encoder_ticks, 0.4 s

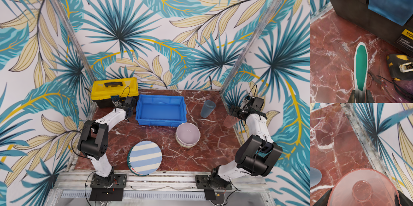R joints -30 90 72 -32 -4 -3, 379 -510 173, 58 -26 -77, -42 -91 -1, 82. L joints -15 101 68 -30 -36 -49, 417 292 103, 50 47 -73, 68 -73 0, 12. Camera -105 49 886, 62 -1 -79, 1 -100 1
1707,3077,2870,1688,2003,2011,82,1872,3202,2823,1710,1637,1486,12

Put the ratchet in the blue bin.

1716,3060,2924,1671,2010,2017,42,1796,3172,2861,1688,1648,1536,0
